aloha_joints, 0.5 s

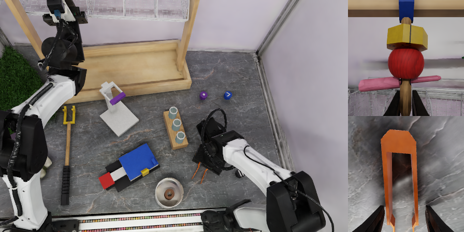R joints 20 84 42 -48 0 50, 204 -235 18, 1 0 -100, -52 -85 0, 58. L joints -14 123 96 64 -20 14, 594 212 423, 82 14 56, 16 -99 0, 13. Camera 5 -6 865, 42 -13 -90, -6 -99 11
[-0.253, 2.141, 1.680, 1.124, -0.341, 0.251, 0.14, 0.347, 1.464, 0.732, -0.832, 0.001, 0.868, 0.64]

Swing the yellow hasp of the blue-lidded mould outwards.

[-0.252, 2.155, 1.640, 1.167, -0.334, 0.244, 0.00, 0.347, 1.476, 0.735, -0.832, -0.004, 0.867, 0.37]
